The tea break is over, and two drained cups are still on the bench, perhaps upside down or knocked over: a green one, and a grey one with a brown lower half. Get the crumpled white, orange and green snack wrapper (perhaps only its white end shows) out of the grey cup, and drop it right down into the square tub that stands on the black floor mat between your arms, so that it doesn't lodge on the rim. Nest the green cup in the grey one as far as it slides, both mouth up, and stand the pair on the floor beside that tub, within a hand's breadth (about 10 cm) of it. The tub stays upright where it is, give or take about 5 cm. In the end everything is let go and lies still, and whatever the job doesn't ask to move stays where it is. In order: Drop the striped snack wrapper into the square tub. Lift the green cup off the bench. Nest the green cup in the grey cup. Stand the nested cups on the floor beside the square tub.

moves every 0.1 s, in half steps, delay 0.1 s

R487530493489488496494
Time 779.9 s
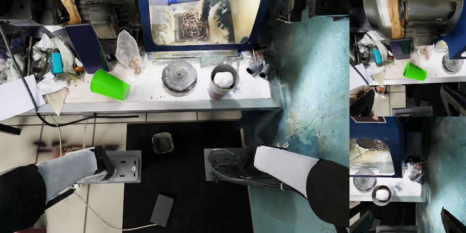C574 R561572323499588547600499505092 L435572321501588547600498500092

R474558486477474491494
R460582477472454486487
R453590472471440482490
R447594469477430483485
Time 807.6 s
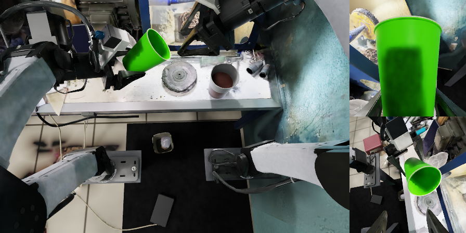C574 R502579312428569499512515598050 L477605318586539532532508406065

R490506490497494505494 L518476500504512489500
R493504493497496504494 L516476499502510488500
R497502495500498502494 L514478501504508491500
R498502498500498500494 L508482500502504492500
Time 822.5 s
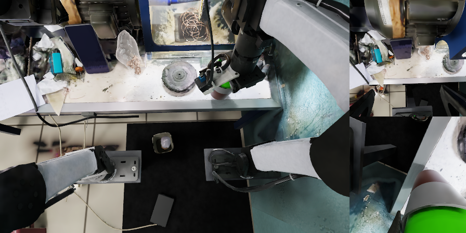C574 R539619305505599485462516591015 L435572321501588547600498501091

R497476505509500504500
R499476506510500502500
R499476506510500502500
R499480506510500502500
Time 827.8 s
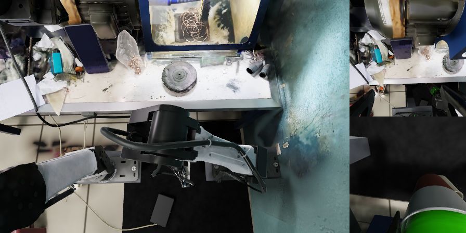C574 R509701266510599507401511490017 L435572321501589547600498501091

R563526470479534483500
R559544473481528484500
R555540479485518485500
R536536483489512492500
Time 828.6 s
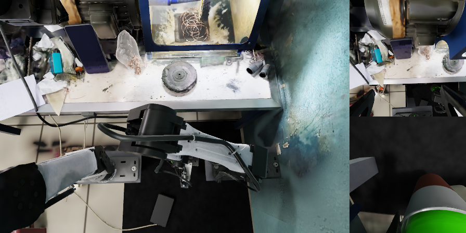C574 R514710263516599497402516505017 L435572321501589547600498501091

R535522487491506492500
R533522487493506493500
R535522487493504493500
R535522487493504493500
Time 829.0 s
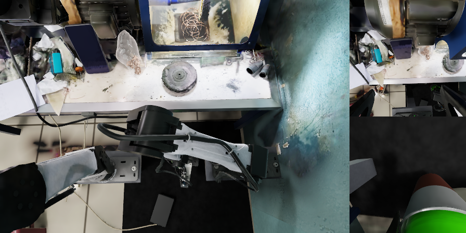C574 R514713263517599496402517506017 L435572321501589547600498501091

R535516487493504493500
R535510487493504493500
R535506487493504493500
R535504487493502494500
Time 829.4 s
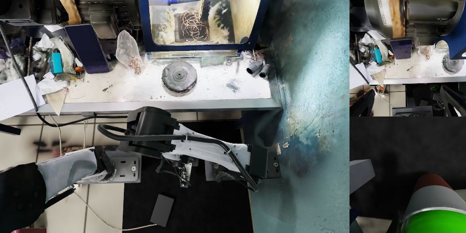C574 R514715263517599496402517507017 L435572321501589547600498501091

R535504487493502494500
R535502487493502493500
R529500490495502493500
R518498493
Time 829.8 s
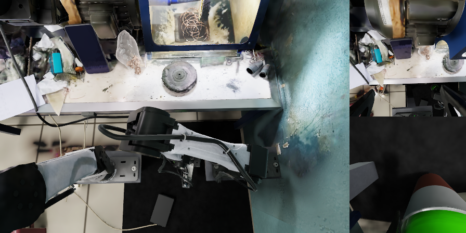C574 R517716262518598494402519507017 L435572321501589547600498501091

R509498498
R504498499
hold
hold
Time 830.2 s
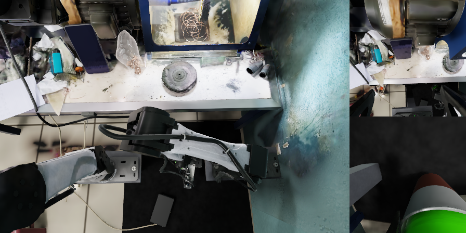C574 R519716261519598493402520507017 L435572321501589547600498501091

R495510503
R493518507
R490518508
R484518509504500503500
R484520507
R484522507
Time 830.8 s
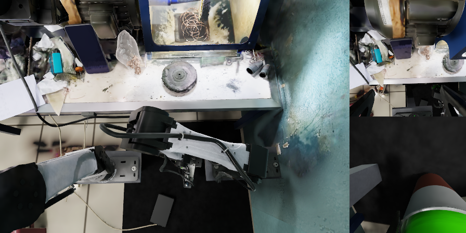C574 R519718261520598493403521509017 L435572321501589547600498501091

R484518507
R482518507503498505500
R484520507503498505500
R486518507
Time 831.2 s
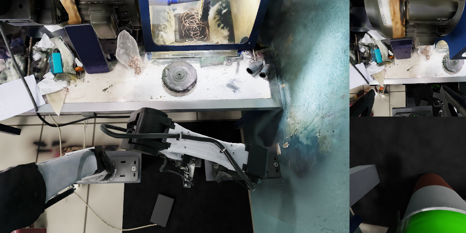C574 R519720261520598493403521509017 L435572321501589547600498501091

R486512507
R484506507
R484506507
R484506507
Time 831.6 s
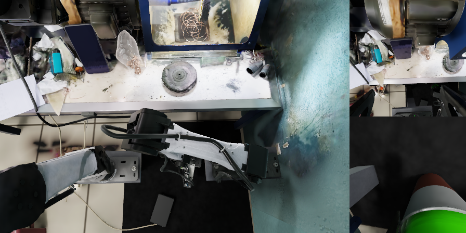C574 R519722261520598493403521509017 L435572321501589547600498501091

R487504505
R495502505
hold
hold
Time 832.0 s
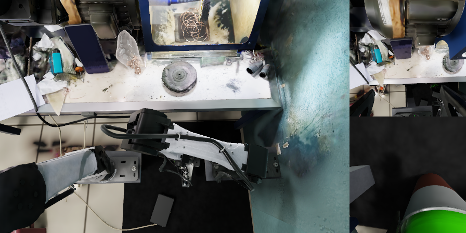C574 R517722262519598493402519509017 L435572321501589547600498501091

R500500502502498498528
R500500502502498500528
R500500502502498500515
hold
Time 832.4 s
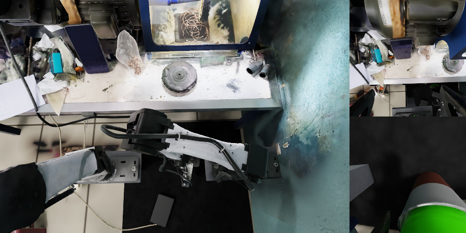C574 R517722262518598494402519509043 L435572321501589547600498501091

hold
hold
R503482496
R505466497498500500500
R503442496
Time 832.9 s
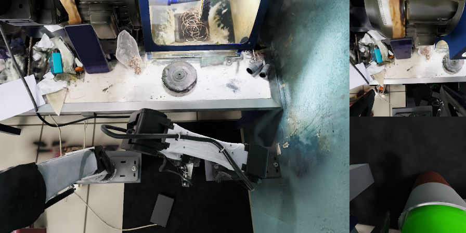C574 R518722262519598494402520509044 L435572321501589547600498501091

R487422501
R477414503499500506500
R479412502499500506500
R478412508
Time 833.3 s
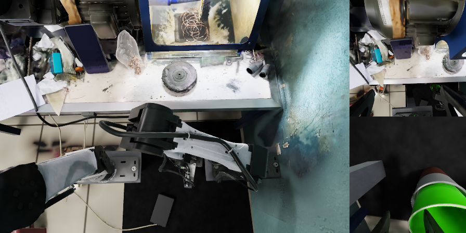C574 R519710262521598494403521508044 L435572321501589547600498501091

R473414513
R463420523500502508500
R457426530500502508500
R469452522501502506500
